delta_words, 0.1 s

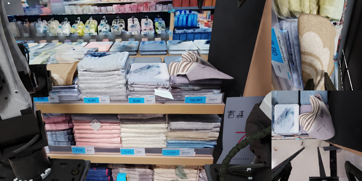R 210 18 523, 5 88 48, 100 -1 -7, 93. L -308 245 616, -1 32 95, -1 -95 32, 19. Camera 337, -1 44 90, 100 3 0

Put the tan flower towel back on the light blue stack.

R right 0 L close 6
